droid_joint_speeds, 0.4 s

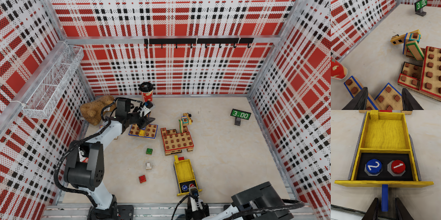R joints 108 105 39 -36 51 102, 61 -64 16, 78 13 -61, 19 -98 3, 25. L joints -9 97 66 -8 37 37, 434 134 181, 51 -69 -51, -84 -52 -15, 47. Camera -122 57 899, 64 0 -77, -1 -100 -1

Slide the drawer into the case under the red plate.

[0.02, 0.08, 0.02, -0.03, 0.07, 0.08, 0.73, 0.00, 0.00, 0.00, 0.00, 0.00, 0.00, 0.48]
